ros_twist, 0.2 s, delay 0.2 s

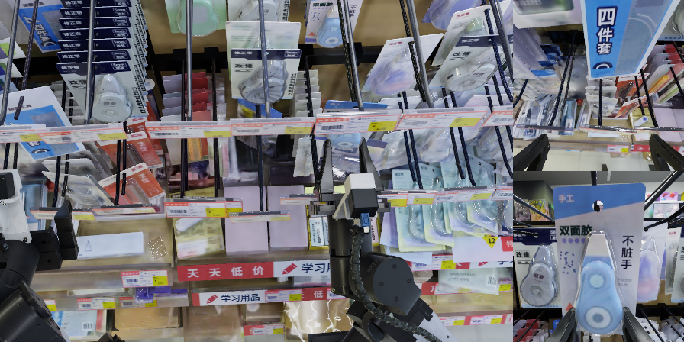R 232 -158 467, 95 -3 32, -3 -100 -1, 43. L 193 276 411, 83 1 -56, 0 -100 -1, 93. Camera -83 -15 1213, 36 -3 -93, -8 -100 0

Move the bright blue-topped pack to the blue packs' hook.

right_twist: {linear: {x: 0.015, y: 0.001, z: -0.011}, angular: {x: -0.05, y: 0.05, z: -0.05}}
right_gripper: {position: 0.024}
left_twist: {linear: {x: 0.000, y: 0.000, z: 0.000}, angular: {x: 0.00, y: 0.00, z: 0.00}}
left_gripper: {position: 0.093}
